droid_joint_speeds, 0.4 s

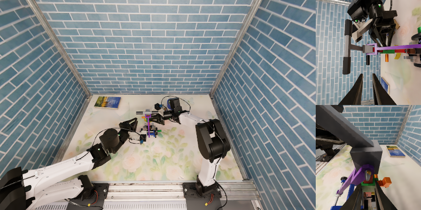R joints 19 110 70 -1 -68 -39, 369 -18 162, -2 97 -25, 100 2 0, 26. L joints -48 68 33 26 -20 82, 302 58 234, 88 -46 -14, -17 -1 -99, 21. Camera -53 -58 801, 64 -1 -77, -1 -100 1

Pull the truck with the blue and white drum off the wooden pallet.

[0.04, -0.16, -0.34, 0.64, 0.53, 0.54, 1.00, 0.07, -0.08, 0.15, -0.23, 0.02, -0.01, 0.78]
